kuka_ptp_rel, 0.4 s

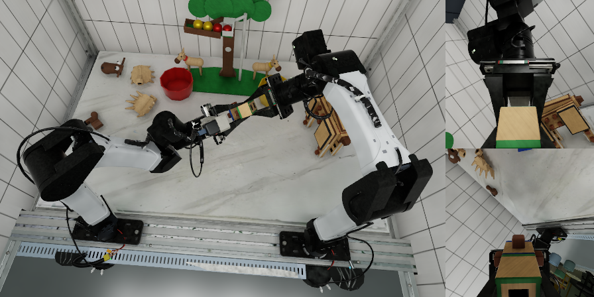R joints 19 89 94 -72 -46 73, 279 -87 296, 3 77 -64, -69 -44 -57, 31. L joints -47 93 38 74 22 30, 255 -65 307, 32 -90 31, -69 -44 -57, 31. Camera -147 -41 847, 48 3 -88, 7 -100 1

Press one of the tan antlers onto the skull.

R: PTP_REL {A1 0.07, A2 -0.40, A3 -0.49, A4 0.27, A5 -0.16, A6 0.22}
R: GRIP(0.0)
L: PTP_REL {A1 -0.06, A2 -0.06, A3 0.01, A4 -0.10, A5 0.46, A6 -0.02}
L: GRIP(52.5)
